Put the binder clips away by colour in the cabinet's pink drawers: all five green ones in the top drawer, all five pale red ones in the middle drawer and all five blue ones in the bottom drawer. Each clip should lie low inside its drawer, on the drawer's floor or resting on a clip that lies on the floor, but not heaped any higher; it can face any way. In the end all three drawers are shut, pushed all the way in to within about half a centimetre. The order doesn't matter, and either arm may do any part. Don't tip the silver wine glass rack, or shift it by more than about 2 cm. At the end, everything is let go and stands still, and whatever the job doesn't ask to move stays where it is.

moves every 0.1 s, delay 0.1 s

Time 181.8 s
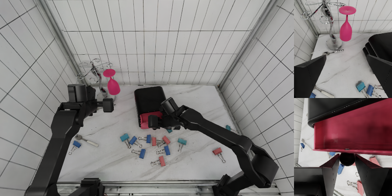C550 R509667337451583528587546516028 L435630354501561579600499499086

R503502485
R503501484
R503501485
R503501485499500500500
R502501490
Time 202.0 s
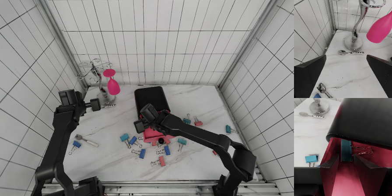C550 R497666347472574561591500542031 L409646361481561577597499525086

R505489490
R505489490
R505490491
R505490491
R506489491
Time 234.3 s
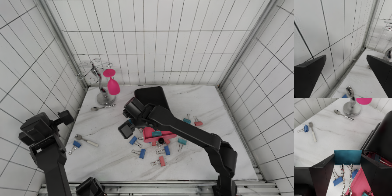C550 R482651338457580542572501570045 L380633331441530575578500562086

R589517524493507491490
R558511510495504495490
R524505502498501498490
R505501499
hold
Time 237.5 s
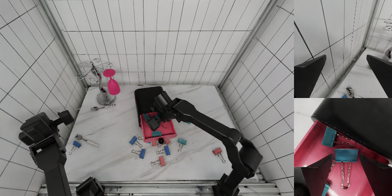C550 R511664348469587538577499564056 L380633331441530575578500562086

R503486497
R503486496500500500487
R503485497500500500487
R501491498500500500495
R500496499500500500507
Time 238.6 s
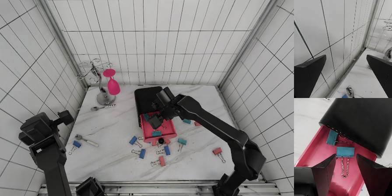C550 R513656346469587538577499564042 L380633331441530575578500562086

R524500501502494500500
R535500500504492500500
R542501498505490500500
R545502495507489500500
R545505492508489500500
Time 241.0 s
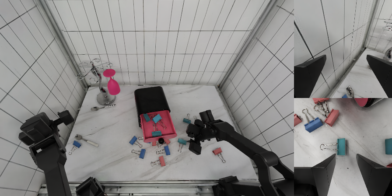C550 R558692327462591518538498592042 L380633331441530575578500562086

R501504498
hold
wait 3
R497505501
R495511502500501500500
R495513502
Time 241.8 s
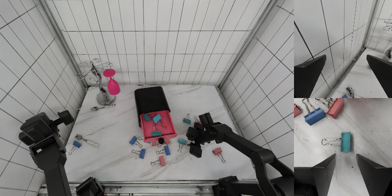C550 R558696326462591515537500593042 L380633331441530575578500562086

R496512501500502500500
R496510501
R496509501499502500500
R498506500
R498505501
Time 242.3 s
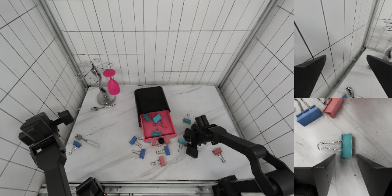C550 R556701326462591516539500592042 L380633331441530575578500562086

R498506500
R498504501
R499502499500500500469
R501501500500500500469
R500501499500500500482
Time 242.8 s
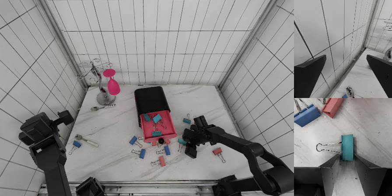C550 R555702327462591516539500592025 L380633331441530575578500562086

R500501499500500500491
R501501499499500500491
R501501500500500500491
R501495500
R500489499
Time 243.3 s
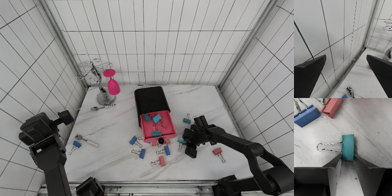C550 R555702327462591516539500592021 L380633331441530575578500562086

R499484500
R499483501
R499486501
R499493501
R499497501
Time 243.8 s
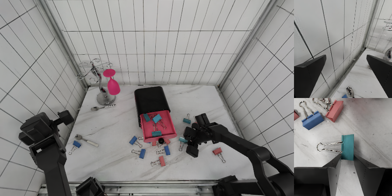C550 R555697326462591516539500592021 L380633331441530575578500562086

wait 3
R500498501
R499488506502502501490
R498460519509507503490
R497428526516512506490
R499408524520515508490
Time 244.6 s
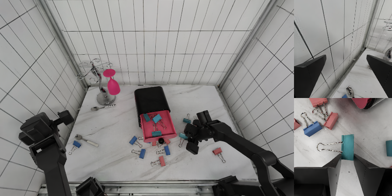C550 R555686331461588526545494589020 L380633331441530575578500562086

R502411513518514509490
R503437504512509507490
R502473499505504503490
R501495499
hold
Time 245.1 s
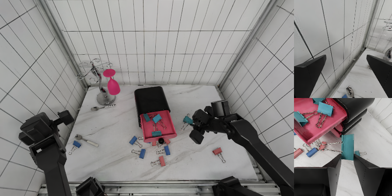C550 R555656336459576550560481578020 L380633331441530575578500562086

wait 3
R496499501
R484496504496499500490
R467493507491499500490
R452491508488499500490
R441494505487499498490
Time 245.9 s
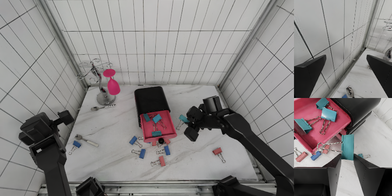C550 R546655338459580543559487580020 L380633331441530575578500562086

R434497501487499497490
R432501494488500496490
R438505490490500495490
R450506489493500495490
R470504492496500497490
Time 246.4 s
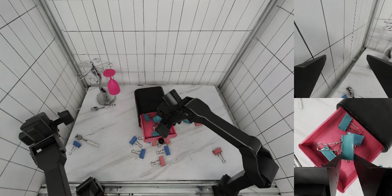C550 R515656336465590526558499582020 L380633331441530575578500562086

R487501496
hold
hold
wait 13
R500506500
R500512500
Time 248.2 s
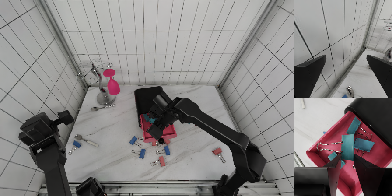C550 R509657334466591524557500582020 L380633331441530575578500562086

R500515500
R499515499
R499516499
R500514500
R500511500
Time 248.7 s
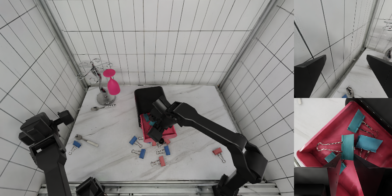C550 R509664334466591524557500582020 L380633331441530575578500562086

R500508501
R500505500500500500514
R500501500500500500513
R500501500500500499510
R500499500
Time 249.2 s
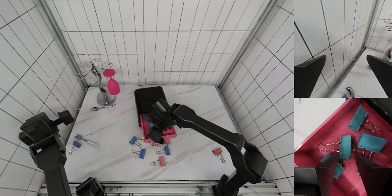C550 R509666334466591524557500582034 L380633331441530575578500562086

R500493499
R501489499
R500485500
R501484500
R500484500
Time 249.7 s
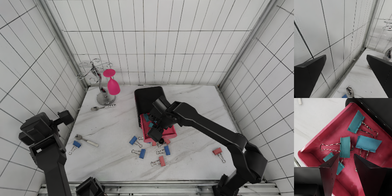C550 R509662334467591524557499582031 L380633331441530575578500562086

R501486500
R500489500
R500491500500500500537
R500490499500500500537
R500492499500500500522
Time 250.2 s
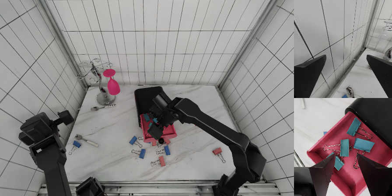C550 R509655334466591524557499582056 L380633331441530575578500562086

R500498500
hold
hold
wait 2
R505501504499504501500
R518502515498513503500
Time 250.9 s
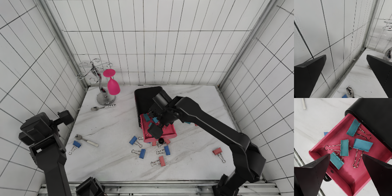C550 R509654334466591524558500581068 L380633331441530575578500562086

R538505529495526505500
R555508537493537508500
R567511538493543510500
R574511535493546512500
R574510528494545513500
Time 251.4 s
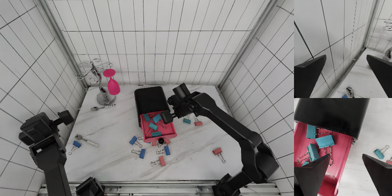C550 R533658349472590534591514538068 L380633331441530575578500562086

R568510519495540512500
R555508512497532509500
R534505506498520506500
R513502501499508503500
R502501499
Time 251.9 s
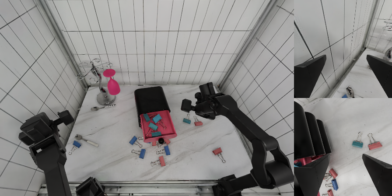C550 R560661357480589542594529484068 L380633331441530575578500562086

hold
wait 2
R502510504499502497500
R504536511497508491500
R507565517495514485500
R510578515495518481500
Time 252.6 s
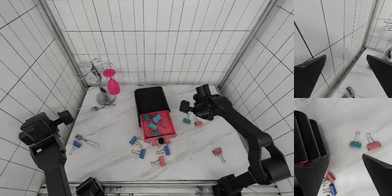C550 R560671359489591541595522477068 L380633331441530575578500562086

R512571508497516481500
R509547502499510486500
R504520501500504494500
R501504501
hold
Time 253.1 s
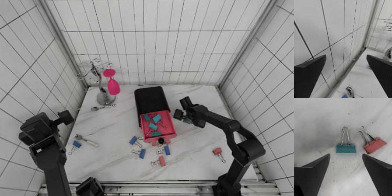C550 R564695362517591537592499460068 L380633331441530575578500562086

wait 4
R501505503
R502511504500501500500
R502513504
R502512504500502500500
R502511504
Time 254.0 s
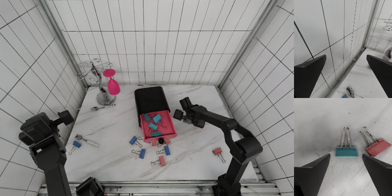C550 R565698363517591537591500459068 L380633331441530575578500562086

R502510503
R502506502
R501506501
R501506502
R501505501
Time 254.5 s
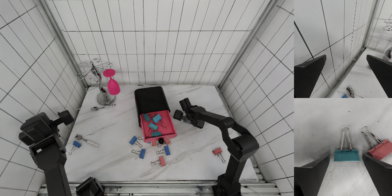C550 R565702365518591537590500457068 L380633331441530575578500562086

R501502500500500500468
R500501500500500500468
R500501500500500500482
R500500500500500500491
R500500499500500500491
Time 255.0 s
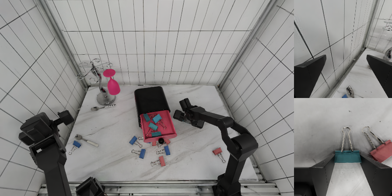C550 R565702365518591538590500457045 L380633331441530575578500562086

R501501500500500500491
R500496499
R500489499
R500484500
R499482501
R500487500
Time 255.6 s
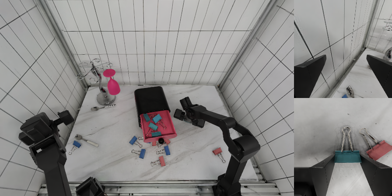C550 R566699365518591537590500457045 L380633331441530575578500562086

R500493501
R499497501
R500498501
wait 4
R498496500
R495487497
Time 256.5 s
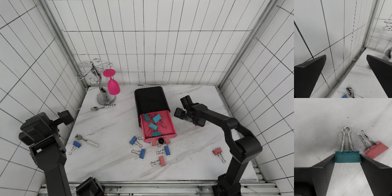C550 R566696365518591537590500457045 L380633331441530575578500562086

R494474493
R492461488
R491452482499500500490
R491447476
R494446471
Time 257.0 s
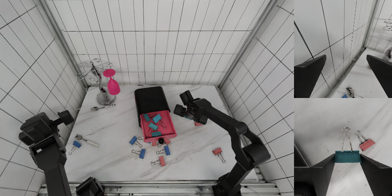C550 R562679359517591537591500458045 L380633331441530575578500562086

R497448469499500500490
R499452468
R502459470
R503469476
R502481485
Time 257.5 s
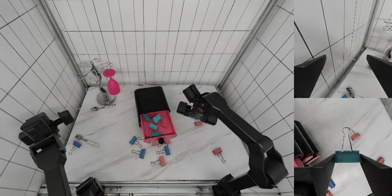C550 R561655345517592536591499459045 L380633331441530575578500562086

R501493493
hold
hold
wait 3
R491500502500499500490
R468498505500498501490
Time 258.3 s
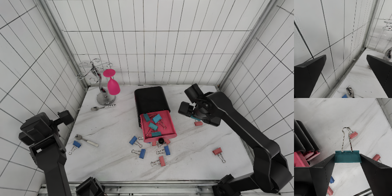C550 R561651342517591536591499458045 L380633331441530575578500562086

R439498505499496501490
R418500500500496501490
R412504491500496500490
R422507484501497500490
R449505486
